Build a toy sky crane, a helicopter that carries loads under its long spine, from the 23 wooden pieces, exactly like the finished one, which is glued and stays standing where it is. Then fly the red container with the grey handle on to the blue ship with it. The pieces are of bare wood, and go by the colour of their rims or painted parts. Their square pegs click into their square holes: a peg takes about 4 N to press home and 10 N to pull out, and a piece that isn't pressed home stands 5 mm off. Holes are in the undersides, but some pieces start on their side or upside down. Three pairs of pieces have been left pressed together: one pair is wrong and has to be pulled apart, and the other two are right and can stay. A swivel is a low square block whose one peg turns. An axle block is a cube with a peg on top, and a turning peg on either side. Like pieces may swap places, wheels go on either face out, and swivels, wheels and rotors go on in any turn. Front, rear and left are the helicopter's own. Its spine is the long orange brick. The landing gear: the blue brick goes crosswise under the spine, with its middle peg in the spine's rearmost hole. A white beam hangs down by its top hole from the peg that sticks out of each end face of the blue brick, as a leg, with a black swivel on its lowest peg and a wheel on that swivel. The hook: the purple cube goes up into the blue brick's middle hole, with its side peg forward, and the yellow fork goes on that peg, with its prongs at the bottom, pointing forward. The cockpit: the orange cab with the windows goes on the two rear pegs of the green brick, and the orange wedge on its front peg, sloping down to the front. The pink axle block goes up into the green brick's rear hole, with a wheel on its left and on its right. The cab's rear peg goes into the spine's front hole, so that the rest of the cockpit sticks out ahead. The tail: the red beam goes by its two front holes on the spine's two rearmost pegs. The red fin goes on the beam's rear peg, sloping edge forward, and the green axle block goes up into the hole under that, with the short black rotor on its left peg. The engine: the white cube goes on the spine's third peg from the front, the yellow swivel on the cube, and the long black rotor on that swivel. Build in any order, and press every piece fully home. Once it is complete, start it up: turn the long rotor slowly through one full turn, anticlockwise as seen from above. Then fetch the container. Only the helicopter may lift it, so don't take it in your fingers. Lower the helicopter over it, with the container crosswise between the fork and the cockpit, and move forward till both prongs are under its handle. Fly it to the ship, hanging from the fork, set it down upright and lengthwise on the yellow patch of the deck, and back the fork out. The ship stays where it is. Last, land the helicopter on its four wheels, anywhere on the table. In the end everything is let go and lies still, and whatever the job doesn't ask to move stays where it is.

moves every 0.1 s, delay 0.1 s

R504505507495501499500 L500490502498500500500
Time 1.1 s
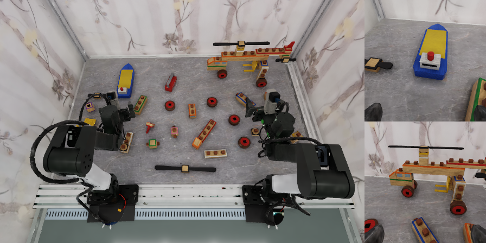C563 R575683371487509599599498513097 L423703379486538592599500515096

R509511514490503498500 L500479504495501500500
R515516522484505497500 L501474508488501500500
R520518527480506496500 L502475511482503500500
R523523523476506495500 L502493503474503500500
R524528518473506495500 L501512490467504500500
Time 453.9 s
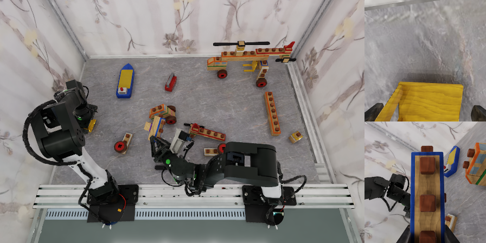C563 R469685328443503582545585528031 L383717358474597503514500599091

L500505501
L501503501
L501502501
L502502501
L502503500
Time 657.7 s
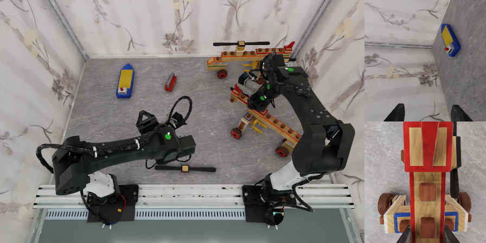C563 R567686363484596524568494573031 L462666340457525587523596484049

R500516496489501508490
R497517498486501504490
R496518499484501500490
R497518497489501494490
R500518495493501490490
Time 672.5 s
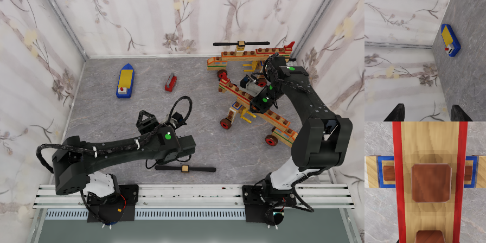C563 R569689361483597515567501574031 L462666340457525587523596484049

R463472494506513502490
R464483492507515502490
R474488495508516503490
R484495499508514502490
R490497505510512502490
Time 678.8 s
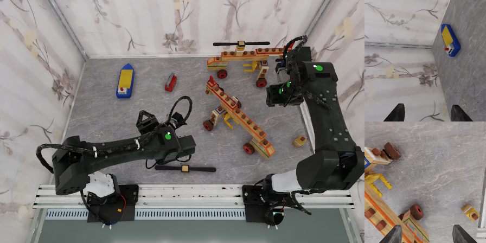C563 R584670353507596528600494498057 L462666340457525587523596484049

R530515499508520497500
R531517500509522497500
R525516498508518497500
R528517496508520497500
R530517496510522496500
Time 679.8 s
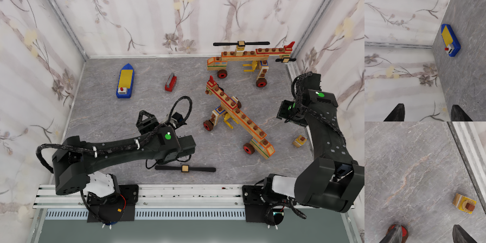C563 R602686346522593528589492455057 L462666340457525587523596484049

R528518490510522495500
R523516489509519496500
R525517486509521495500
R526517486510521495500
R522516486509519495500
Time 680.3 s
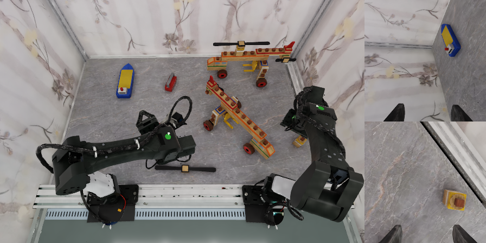C563 R610694339530591527577493436057 L462666340457525587523596484049

R521514486509518495500
R519511490509516494500
R518512489508515495500
R517510490507514495500
R513505494506511495500
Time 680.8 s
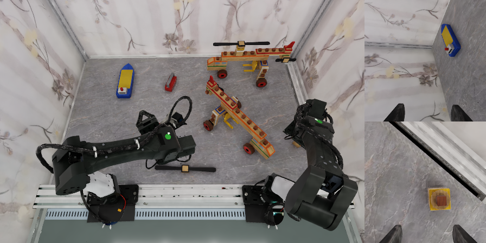C563 R615702333537590525564496423057 L462666340457525587523596484049

R511504498506508495500
R511505500505506496500
R511508500504506496500
R511508500503505496500
R510510500503505497500
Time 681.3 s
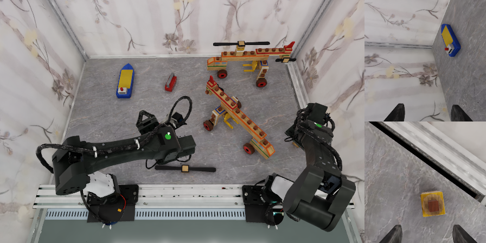C563 R617704332540588526559497419057 L462666340457525587523596484049

R510511499502505497500
R509510498502505497500
R507507499502504497500
R506504499502503497500
R505503499502503497500
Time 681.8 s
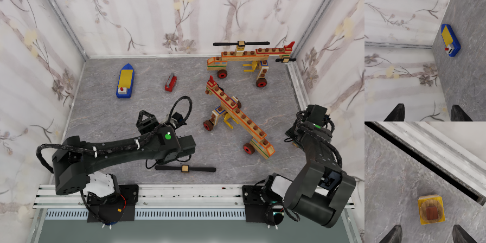C563 R619706332541588526557498418057 L462666340457525587523596484049

R505504498501503497500
R504503497501503498500
R503500499501502498500
R502499500
hold
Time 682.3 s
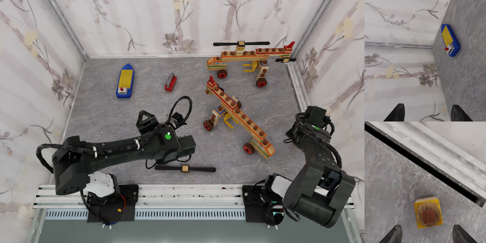C563 R620707332543587526555497417057 L462666340457525587523596484049

hold
hold
hold
R501503501500496500500
R503507503500492500500
R505511505500487500500
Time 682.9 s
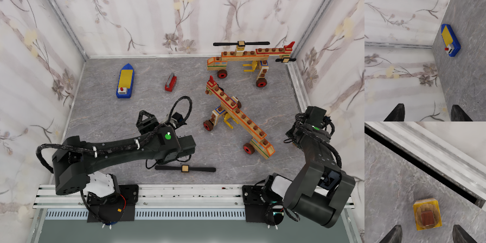C563 R621708331544586526555497416057 L462666340457525587523596484049

R506513508500483501500
R505515511500484501500
R503514513500487501500
R501512514501490501500
R501508512501493501500
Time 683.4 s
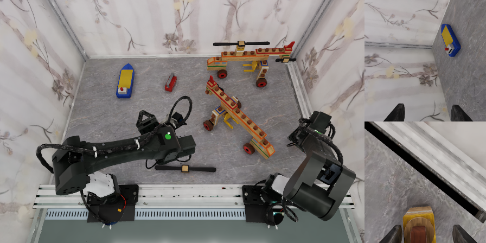C563 R624713332541587529563496423057 L462666340457525587523596484049

R501507510501494501500
R501507508501495501500
R501509507501496501500
R501510507501497501500
R501510507501497501500
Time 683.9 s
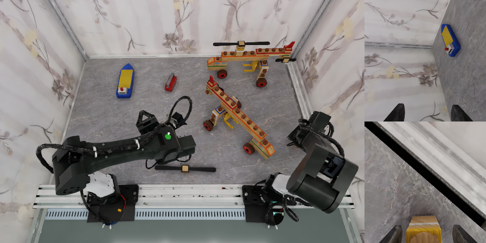C563 R625715334540586531566497425057 L462666340457525587523596484049

R500507506501497501500
R499504505501497501500
R498502504500497501500
R498502504500497501500
R498503503500497502500
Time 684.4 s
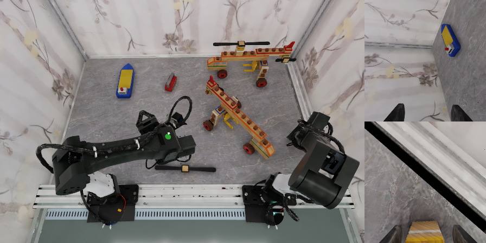C563 R626717335540586532566497425057 L462666340457525587523596484049

R498503503500497502500
R498502503500497501500
R498500502
R499499502
hold
hold
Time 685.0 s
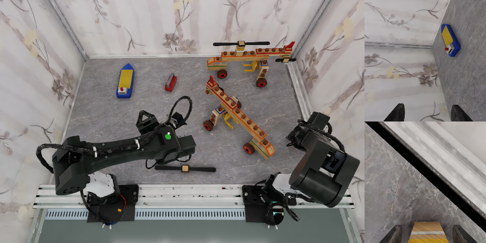C563 R625718335538586532568497426057 L462666340457525587523596484049

hold
hold
R500500500500500500460
R500500499500500500460
R500500499500500500461
R500500500500500500470
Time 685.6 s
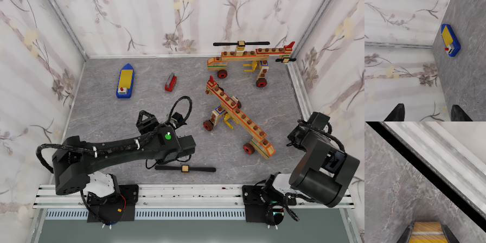C563 R625718336538586533568498426031 L462666340457525587523596484049

R500500500500500500470
R500500500500500500470
R500488500
R500476499
R493464506501500502490
R487456516503500503490
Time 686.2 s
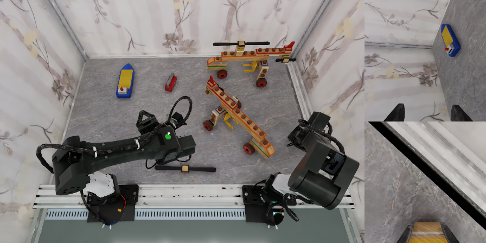C563 R625715335538587532568497427031 L462666340457525587523596484049

R472457523503501507490
R458462524502502512490
R450463520501504514490
R448461515500507514490
R446461508499508514490
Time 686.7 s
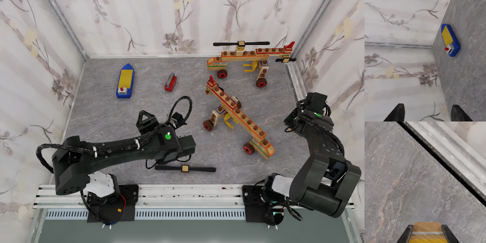C563 R613699347530587539571507430031 L462666340457525587523596484049

R446460502499508514490
R448460494498509513490
R448460488497509513490
R453464483496509511490
R459470479496509510490
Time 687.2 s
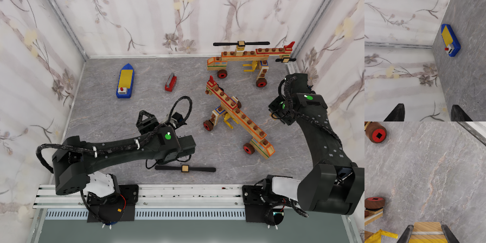C563 R590683352516590540568519430031 L462666340457525587523596484049

R466477477495509508490
R480484480496509505490
R483488482497508504490
R486491484498507503490
R484491485498506503490
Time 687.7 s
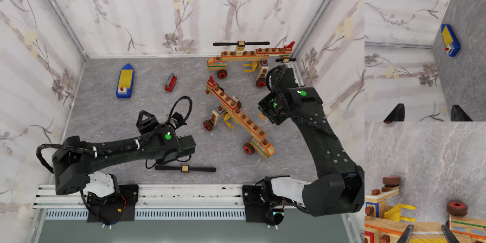C563 R576678347508593535563523425031 L462666340457525587523596484049

R487490488499505502490
R491490490500505501490
R494494493501505500490
R497496495501504500490
R498499496501504499490
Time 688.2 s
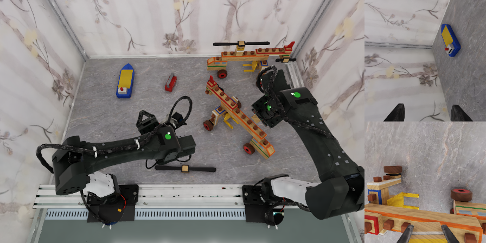C563 R570677345506594534560524424031 L462666340457525587523596484049

R499502496500503499490
R498504496500503498490
R499504496500503498490
R501502497500502498490
R503501498501502498490
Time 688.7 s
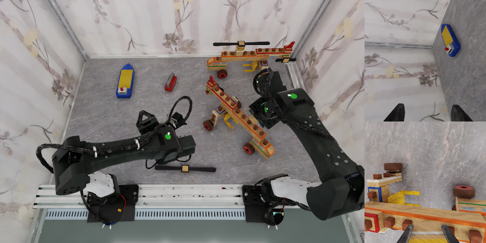C563 R568679344505594534559524423031 L462666340457525587523596484049

R504500498500502498490
R504500497500502498490
R504499497500502498490
R503499497
R502500497
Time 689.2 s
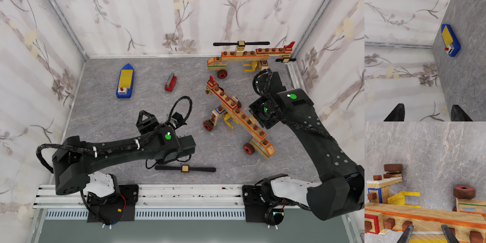C563 R569679344506594534559524423031 L462666340457525587523596484049

R502500497
R501501497
R501501497
R500501498
hold
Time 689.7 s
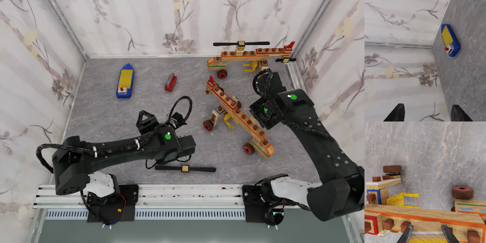C563 R569678344508594534558524422031 L462666340457525587523596484049

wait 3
R498502500
R497505501
R497506501
R497505503
R496503505501501501490
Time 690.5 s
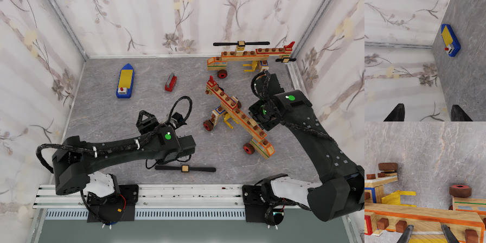C563 R569680343508594532559522422031 L462666340457525587523596484049

R496503506
R497502506
R498502505
R498502505
R498501505
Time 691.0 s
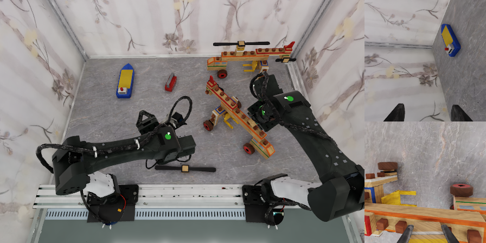C563 R568681343508594532558522422031 L462666340457525587523596484049

R498501505
R499501505
R499501505
R499501503
R500501502
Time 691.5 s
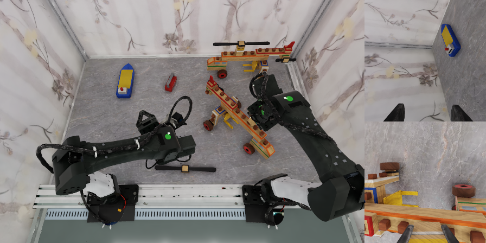C563 R568681343507594533558523422031 L462666340457525587523596484049

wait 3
R498500500
R497501500
R495501500
R495500501
R495500501
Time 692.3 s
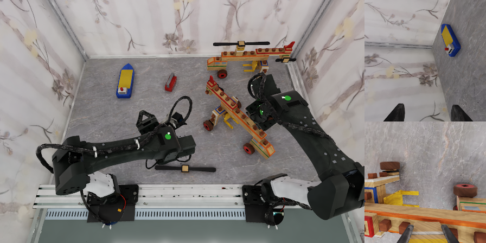C563 R567682344507594533558523422031 L462666340457525587523596484049

R495499501
R496499500
R496498500
R496498500
R496498500
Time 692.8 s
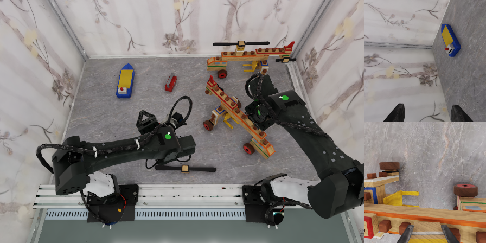C563 R566682344509594533558522421031 L462666340457525587523596484049

R496498500
R496498500
R496498500
R496498500
R496498500
R497498500
R497498500
R497498500
R498498501
R499498501
hold
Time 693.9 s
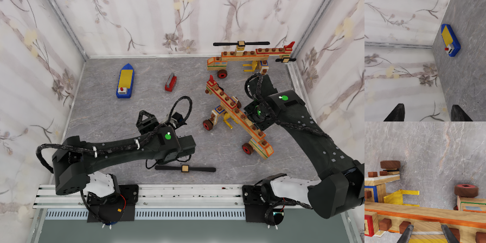C563 R565682344508594533558523422031 L462666340457525587523596484049

hold
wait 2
R500501500500502500490
R499502500501504500490
R498503500501503499490
R498504501
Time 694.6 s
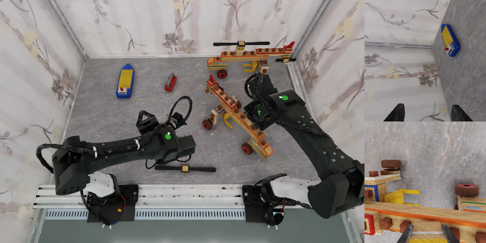C563 R565682344507594533557523421031 L462666340457525587523596484049

R499504501
R501505501
R501504501500502496490
R501504501499502493490
R500504501499502488490
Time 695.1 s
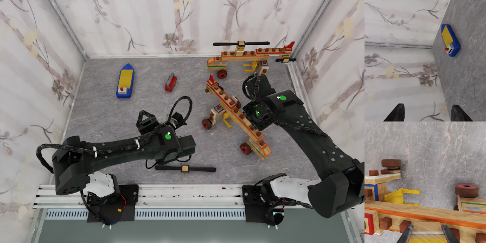C563 R564682344509594533556523421031 L462666340457525587523596484049

R501503500498501485490
R502503499498501481490
R504503496496502479490
R505504495496502477490
R506505493495502476490
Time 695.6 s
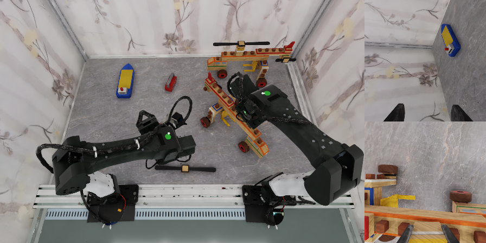C563 R561681346528590533560510420031 L462666340457525587523596484049

R507512490493502482490
R507519487491501489490
R507521486491501494490
R507523485490501495490
R507523485488500497490
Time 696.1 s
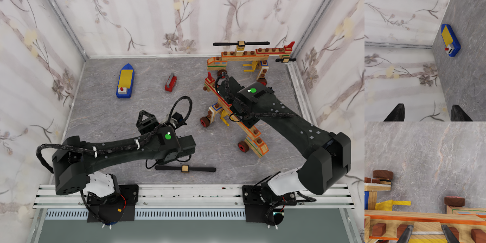C563 R561681346537587532560504420031 L462666340457525587523596484049

R507523486487500498490
R507522486487500496490
R505522486487499493490
R505521486490499492490
R506520486493500491490
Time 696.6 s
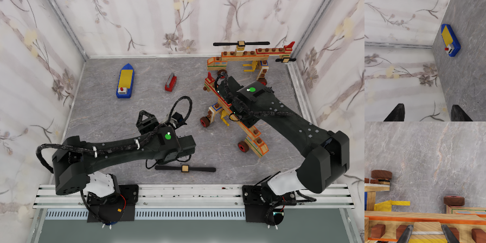C563 R561682347539587530559502419031 L462666340457525587523596484049

R507520485494499495490
R507520485495499498490
R507521485492499501490
R507521486489499502490
R507520487486498499490
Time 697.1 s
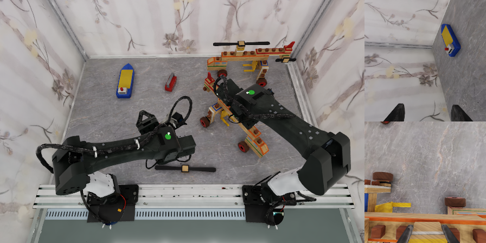C563 R561682346539586533558505419031 L462666340457525587523596484049

R506520487484498496490
R505520486486497493490
R505519486488498490490
R506518486491498493490
R506518487492499496490
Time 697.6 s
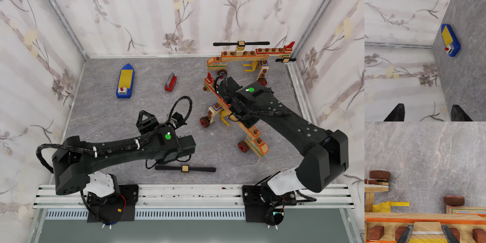C563 R561682346539587530558502419031 L462666340457525587523596484049

R508511490495499497490
R509504493498499496490
R510501494499499496490
R511498495500499495490
R510498495500499495490
R510498495500499495490
R510498495500499495490
R511498495500499495490
R510498495500499495490
R510498496500499496490
R509498497500499496490
R508499498500500496490
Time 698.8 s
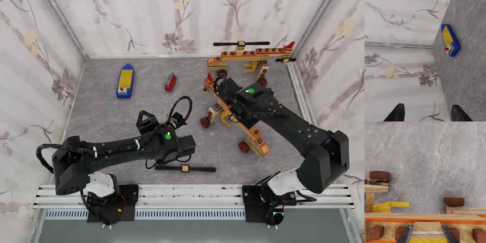C563 R561682346539587531559502419031 L462666340457525587523596484049

R507499499500500496490
R506499499500501497490
R505500499500501497490
R504500499
R503501499
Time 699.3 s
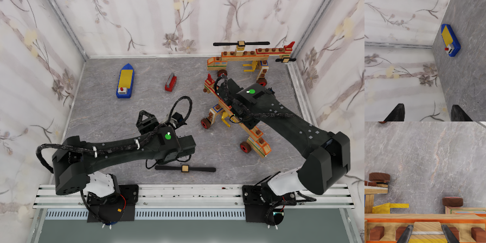C563 R562681346541586531560501420031 L462666340457525587523596484049

R502501499
hold
hold
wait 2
R499509497495499501490
R498518495491498502490
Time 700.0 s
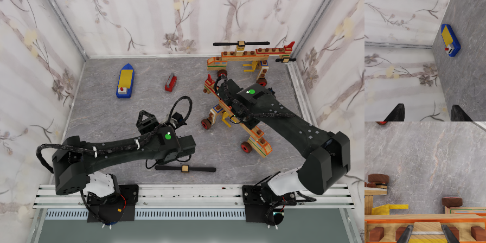C563 R563681345542585531560500420031 L462666340457525587523596484049

R496520494491498502490
R495520494491498503490
R494519495490499506490
R494517496489499508490
R493516496489499504490
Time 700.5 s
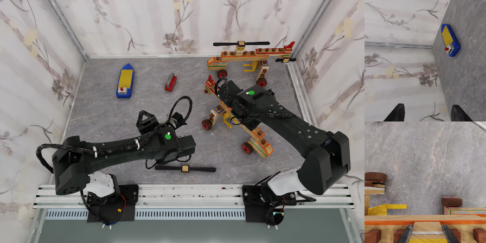C563 R563683345542586529561498421031 L462666340457525587523596484049

R492515496489498499490
R492514496493499497490
R493514495497499497490
R495514495499500501490
R496515495500500505490
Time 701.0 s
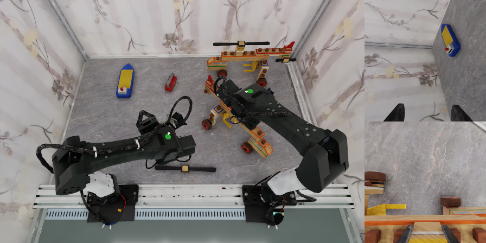C563 R563683345544585529561496421031 L462666340457525587523596484049

R496516495495500509490
R495516496491500510490
R493516497487499506490
R491516498486499503490
R491515498489499499490
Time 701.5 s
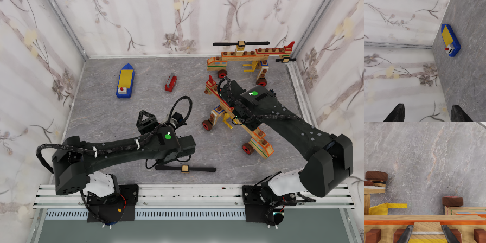C563 R564683344541586528561497421031 L462666340457525587523596484049

R490514497493500497490
R492515496497500499490
R494514495500500500490
R495515495499500505490
R496516495497500509490
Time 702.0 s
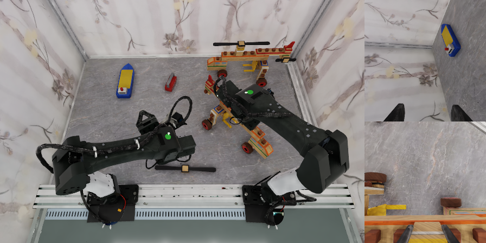C563 R563683345544585530561497421031 L462666340457525587523596484049

R495516496491500509490
R493516497486499508490
R491515498489499504490
R489514499493499501490
R491507501498499501490
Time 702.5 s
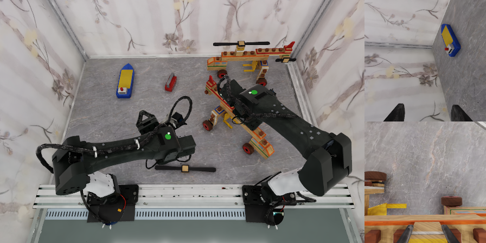C563 R564683344541587528561497421031 L462666340457525587523596484049

R494499506501500500490
R495496508503500501490
R495492509504500501490
R495493509504500501490
R495493509504500501490
R495493509504500501490
R495493509504500501490
R495493509504500501490
R495493509504500501490
R496494508503500501490
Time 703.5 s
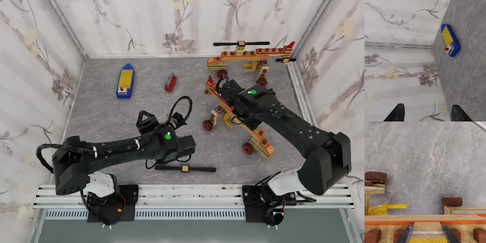C563 R564683345542586529561497421031 L462666340457525587523596484049

R497495507503500501490
R497496506503500501490
R498497504503500501490
R498497504
R499498504
